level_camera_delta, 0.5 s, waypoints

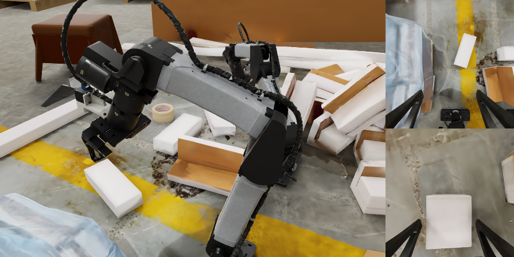R 252 621 1328, 35 89 29, 67 -3 -74, 93. L -177 374 518, -41 87 26, 51 -2 86, 93. Camera 684, 0 54 84, 100 0 0

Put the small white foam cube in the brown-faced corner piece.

R500522500500500500500 L500500500
